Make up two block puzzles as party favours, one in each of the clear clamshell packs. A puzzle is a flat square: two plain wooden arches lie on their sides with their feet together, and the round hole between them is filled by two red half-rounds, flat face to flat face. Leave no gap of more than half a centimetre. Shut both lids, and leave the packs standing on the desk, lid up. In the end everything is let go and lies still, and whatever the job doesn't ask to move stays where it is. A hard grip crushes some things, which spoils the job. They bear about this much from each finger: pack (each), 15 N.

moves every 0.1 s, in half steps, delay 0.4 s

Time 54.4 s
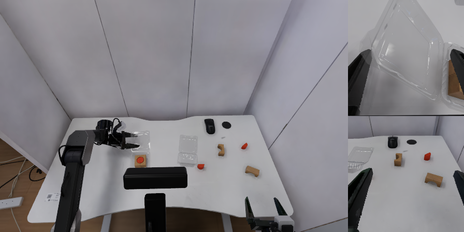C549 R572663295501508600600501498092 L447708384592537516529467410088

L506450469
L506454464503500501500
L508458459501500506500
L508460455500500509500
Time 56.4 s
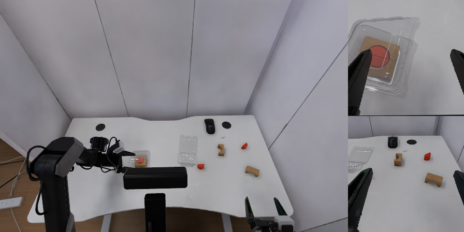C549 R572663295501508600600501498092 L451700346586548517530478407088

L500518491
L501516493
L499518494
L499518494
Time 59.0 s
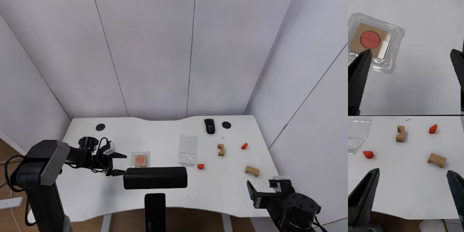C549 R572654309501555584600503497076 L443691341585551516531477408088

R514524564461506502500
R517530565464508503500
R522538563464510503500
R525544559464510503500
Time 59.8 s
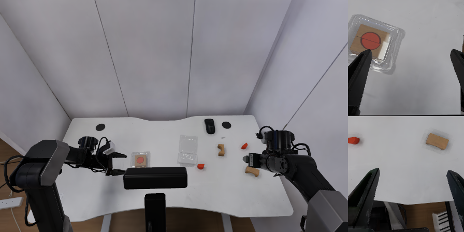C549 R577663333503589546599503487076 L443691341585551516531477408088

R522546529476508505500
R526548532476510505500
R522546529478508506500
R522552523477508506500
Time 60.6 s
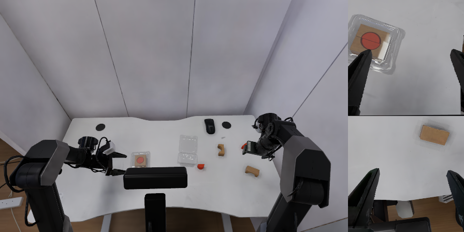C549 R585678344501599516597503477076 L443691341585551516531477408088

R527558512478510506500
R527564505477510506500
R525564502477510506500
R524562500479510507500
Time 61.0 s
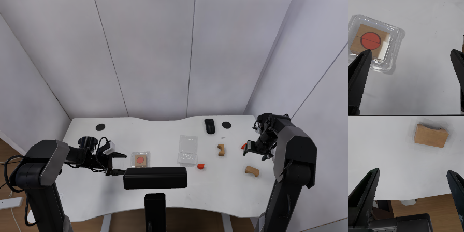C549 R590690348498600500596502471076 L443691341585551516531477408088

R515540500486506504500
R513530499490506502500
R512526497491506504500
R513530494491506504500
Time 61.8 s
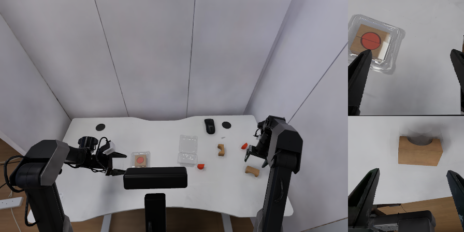C549 R597708347490597478592501461076 L443691341585551516531477408088

R505514498
R505514498496502502500
R505512498496502502500
R504508498
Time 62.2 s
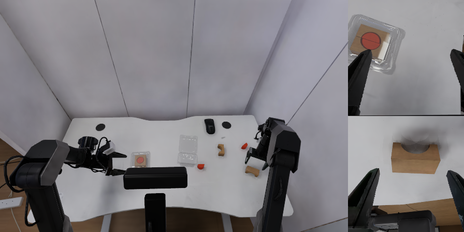C549 R598711347488596474592500460076 L443691341585551516531477408088

hold
hold
hold
R494510496
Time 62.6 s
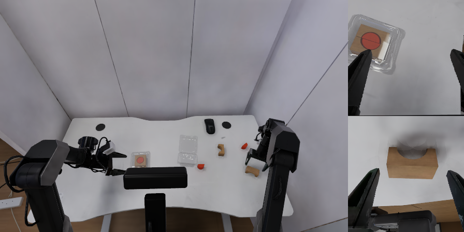C549 R599714346487595472591500459076 L443691341585551516531477408088

R490518492
R490516492
R492514493
R494512496
R496512495
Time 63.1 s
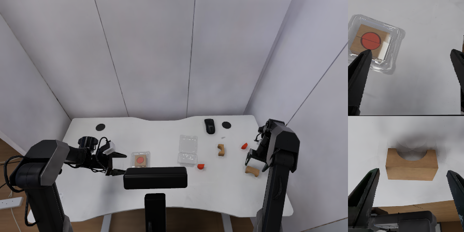C549 R599716345487595472591500458076 L443691341585551516531477408088

R497512497
R495512498
R494512496
R495508498
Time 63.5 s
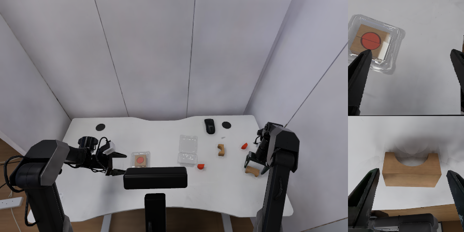C549 R598718344487595472591500458076 L443691341585551516531477408088

R497504499
R498500501500500500494
R498500501500500500494
R498500501500500500488
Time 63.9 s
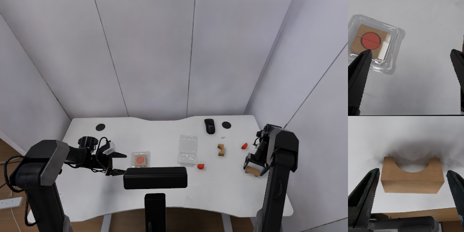C549 R598720343487595472591500458076 L443691341585551516531477408088

R498500501500500500488
R498500501500500500488
R498500501500500500488
R498500501500500500488
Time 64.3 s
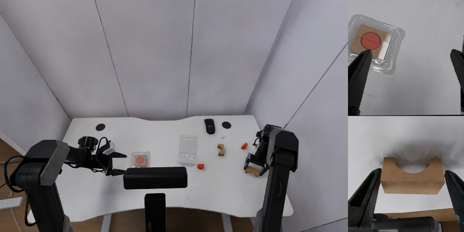C549 R598720344487595472591500458067 L443691341585551516531477408088

R500500500500500500494
R500500500500500500494
R500500500500500500494
R500500500500500500504
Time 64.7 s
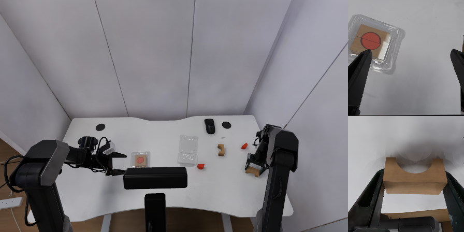C549 R597720344487595472591500458059 L443691341585551516531477408088

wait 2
R503474503
R507448506
R484444514514498498500
R458452519529496496500
R434462515533492496500
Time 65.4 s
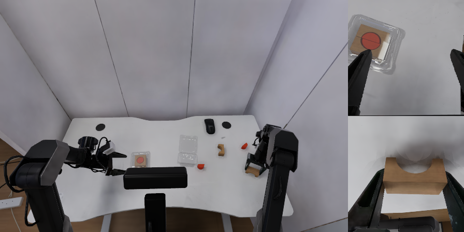C549 R597719343487595471591500458059 L443691341585551516531477408088

R427472514535490495500
R455486503521494497500
R455490503521494497500
R447492509530496493500
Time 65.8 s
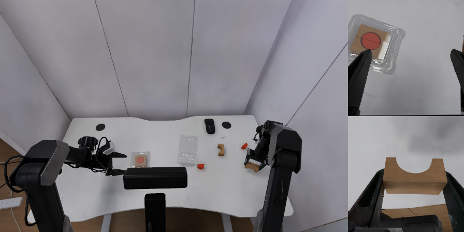C549 R591710347489598486591504460059 L443691341585551516531477408088

R429486508535492490500
R426484512538490491500
R428488511536490492500
R429490508535492490500
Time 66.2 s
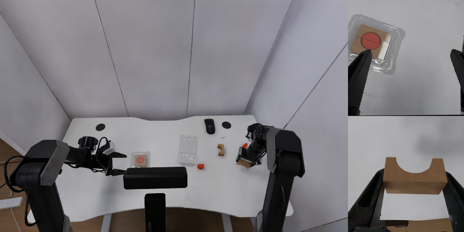C549 R581708350492600505593509464059 L443691341585551516531477408088

R427492509535492490500
R425492510535490490500
R425496510535490490500
R425498510535492490500
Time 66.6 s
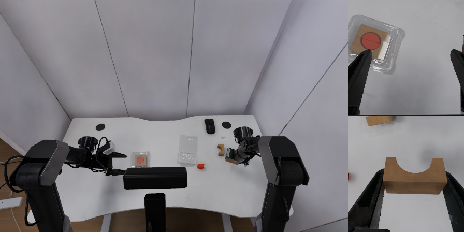C549 R566705354498595531595511471059 L443691341585551516531477408088

R426500507534492489500
R427500509534492489500
R426504507532492488500
R425504510532492488500
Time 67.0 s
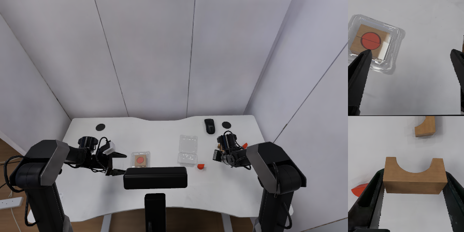C549 R552703357503583555597511479059 L443691341585551516531477408088

R429506508530492489500
R441508505526494490500
R453510504521496493500
R474506501511498495500
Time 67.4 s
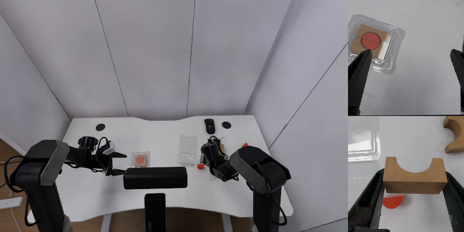C549 R538702360507566574599507485059 L443691341585551516531477408088

R481504502509500496500
R481500506513500494500
R477504504511498495500
R481506502507500497500
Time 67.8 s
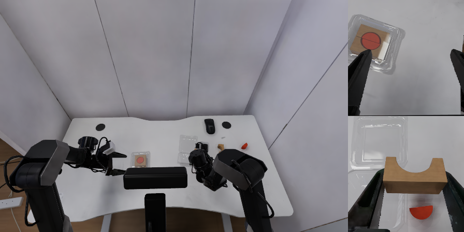C549 R528704361507555583599504489059 L443691341585551516531477408088

R484502503507500497500
R485500505509500496500
R485500505510500498500
R485502505508500498500
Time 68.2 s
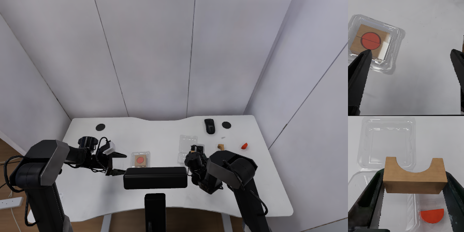C549 R525704362509549587599502489059 L443691341585551516531477408088

R490500502
R496498502
hold
hold
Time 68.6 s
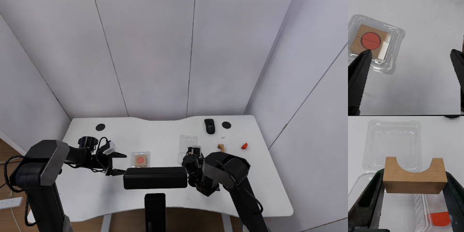C549 R522704363509543590599500489059 L443691341585551516531477408088

hold
hold
hold
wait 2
R481508487
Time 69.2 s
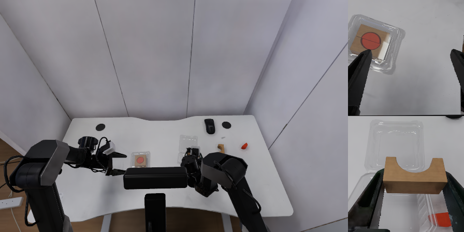C549 R522704363510543590599500489059 L443691341585551516531477408088

R462516474
R454528466
R462534469
R480538472
R492536473
R501526482
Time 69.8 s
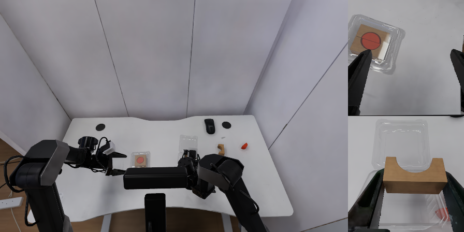C549 R516706359510542590599501489059 L443691341585551516531477408088

R501524482
R500520480
R500518480
R501518484
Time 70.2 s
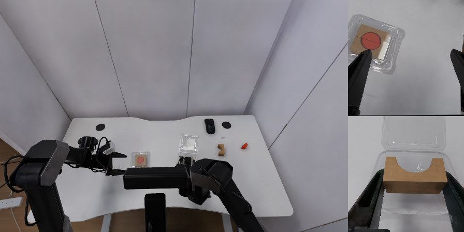C549 R514712355509542590599500489059 L443691341585551516531477408088

R501516488
R500516487
R501516488
R500514491
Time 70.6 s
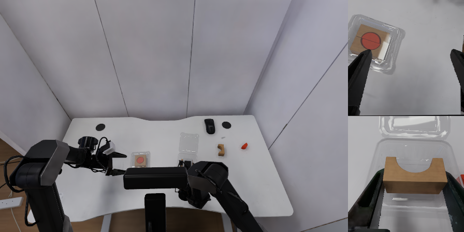C549 R513714352510542590599501489059 L443691341585551516531477408088

R500514491
R501510493
R502508495
R502508495499500498514
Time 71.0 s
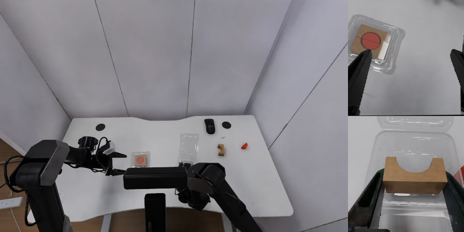C549 R513716351510542590599501489059 L443691341585551516531477408088

R502508495499500498506
R502508495
R502508495
R503506497
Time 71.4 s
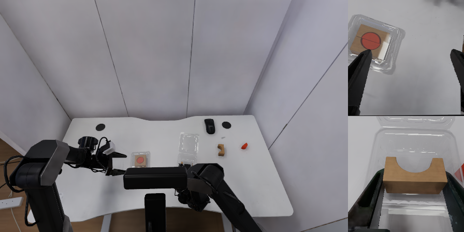C549 R513717351510541591599501489063 L443691341585551516531477408088

R503506497
R503506497
R503506497
R502504499
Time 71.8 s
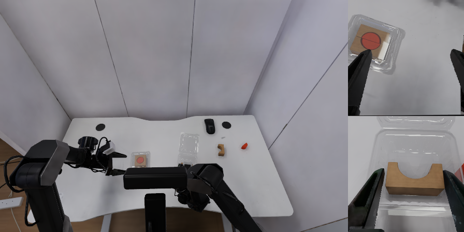C549 R513716351510541591599502489065 L443691341585551516531477408088

R502504499
R504504498
R502504499
R502504499
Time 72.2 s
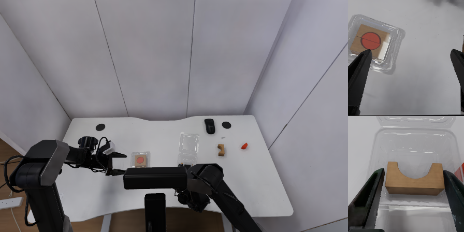C549 R513717350510541591599502489065 L443691341585551516531477408088

R502504499
hold
hold
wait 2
R499490494
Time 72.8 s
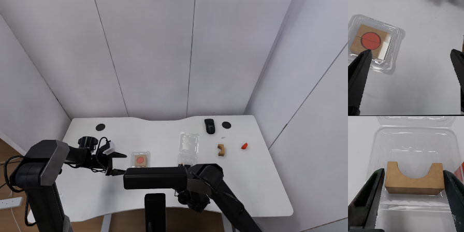C549 R513717350510541591599501489065 L443691341585551516531477408088

R500476491
R504462494493502508494
R503446501491506519494
R505444511489512529488
R506456517485516535488
R507466521485520533488
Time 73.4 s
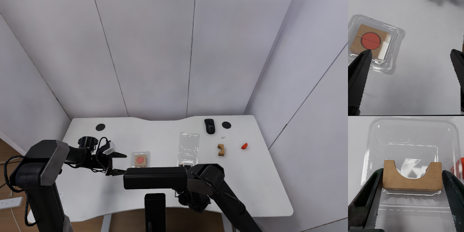C549 R515717348511546588599499488062 L443691341585551516531477408088

R508466523486520533494
R506468522485520531494
R508468523485522531494
R506466523485522531504
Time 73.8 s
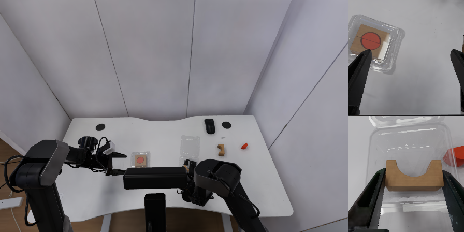C549 R517714346510561578597513478060 L443691341585551516531477408088

R509468524485524529500
R509470524486524526500
R509470524485524525500
R509470524485526525500
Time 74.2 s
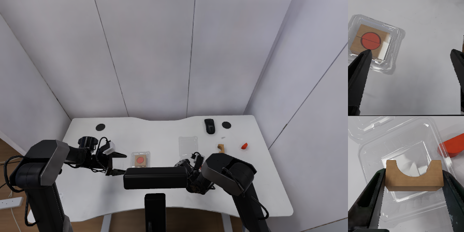C549 R520714346508575565589524461060 L443691341585551516531477408088

R510470526487528524500
R510474526486528522500
R508476527485528520500
R508476527484528518500
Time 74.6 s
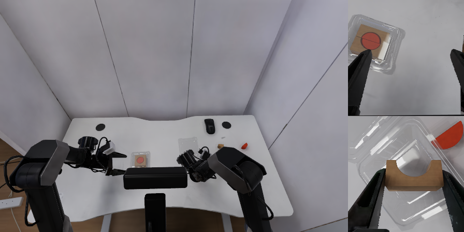C549 R524714347507587549577526442060 L443691341585551516531477408088

R510476526483528516500
R511476528485528516500
R509476529486530513500
R502478528495518509500
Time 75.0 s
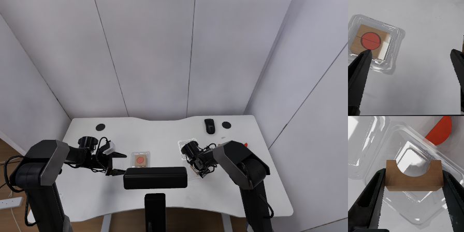C549 R527713347505595531561521424060 L443691341585551516531477408088

R502478528497516508500
R504478523493522510500
R504480527495518509500
R504480527494518507500
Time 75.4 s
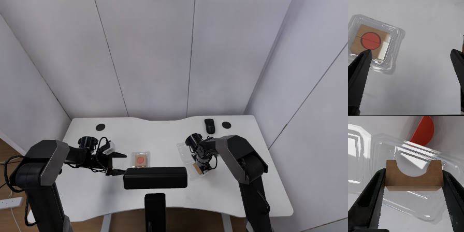C549 R530713348505599515546511412060 L443691341585551516531477408088

R505480526491524509500
R505482526494520507500
R501484526504510505500
R493482523509502505500
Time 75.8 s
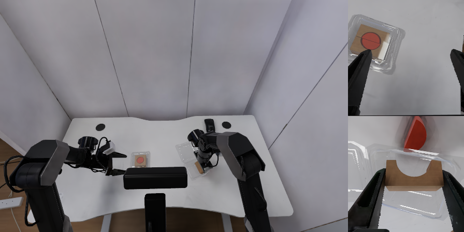C549 R532712348503600503534501406060 L443691341585551516531477408088

R492482521511500504500
R492482521511500504500
R492482521511500504500
R495484518508500503500
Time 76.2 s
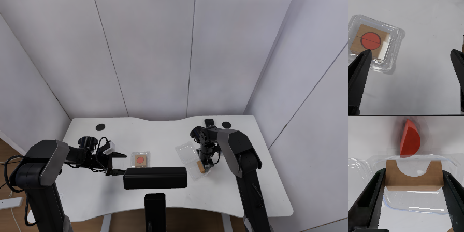C549 R534712348502600496526495404060 L443691341585551516531477408088

R497490512506500504500
R498496505
hold
hold
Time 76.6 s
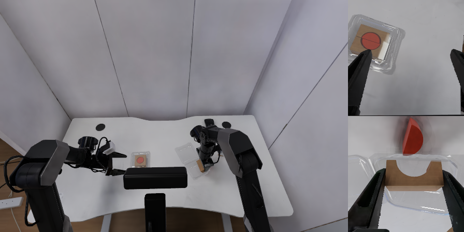C549 R533711350501600498526498403060 L443691341585551516531477408088

hold
hold
hold
hold
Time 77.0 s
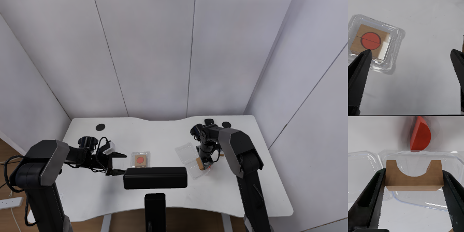C549 R533710351500600500526500403060 L443691341585551516531477408088

hold
R513498500500512500500
R522498499500520500500
R526496499500520500500
R516498501500512500500
R513498500502510499500
R513500500500512500500
R517498499500514500500
R518500501500514500500
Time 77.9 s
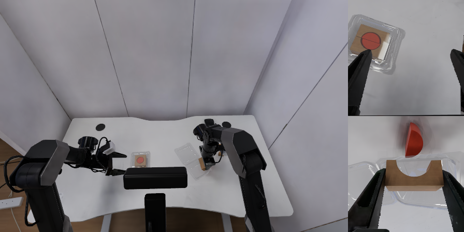C549 R536710351500600500515500401060 L443691341585551516531477408088

R518500501500512500500
R512500501500508500500
R504500500
hold
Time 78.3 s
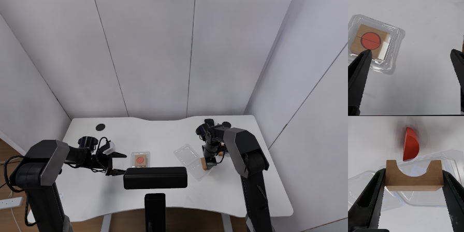C549 R539709350500600500507500400060 L443691341585551516531477408088

hold
hold
R505502502499506498500
R511504504499512498500
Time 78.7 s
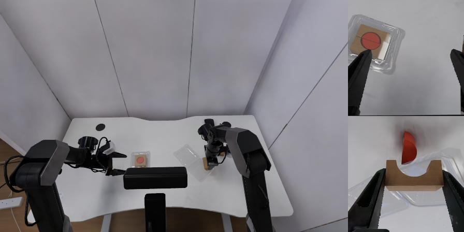C549 R540709350500600500504500400060 L443691341585551516531477408088

R516506506499514498500
R515508504499512498500
R510506502
R503502501
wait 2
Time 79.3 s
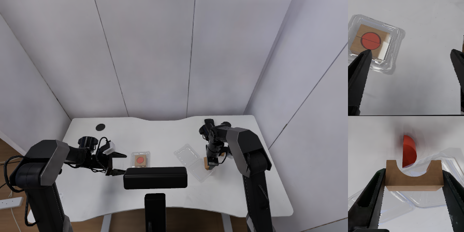C549 R542710351500600500495500400060 L443691341585551516531477408088

R503514503
R504524505
R504526505500502500500
R504522500
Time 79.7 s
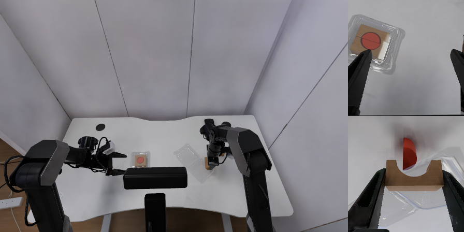C549 R542710351500600500494500400060 L443691341585551516531477408088

R503518501
R502516499
R503522497
R504528494
